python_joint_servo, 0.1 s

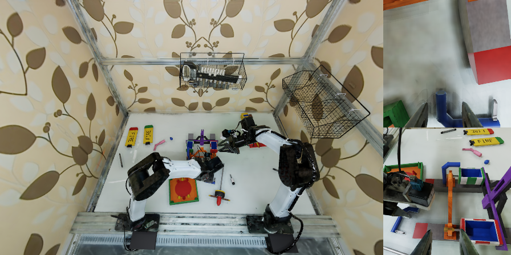R joints 10 105 72 -42 -58 -70, 337 -100 146, -2 86 -51, 100 0 -3, 30. L joints -60 111 67 -32 -14 -47, 231 -15 23, 32 -9 -94, -21 -98 2, 37. Camera -124 31 871, 64 3 -77, 2 -100 -2
right.servo_j([0.174, 1.827, 1.255, -0.725, -1.006, -1.222])
right.gripper.move(0.030)
left.servo_j([-1.042, 1.929, 1.163, -0.566, -0.243, -0.819])
left.gripper.move(0.037)

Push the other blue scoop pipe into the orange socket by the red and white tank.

right.servo_j([0.165, 1.811, 1.251, -0.718, -1.021, -1.233])
left.servo_j([-1.040, 1.955, 1.161, -0.558, -0.257, -0.841])
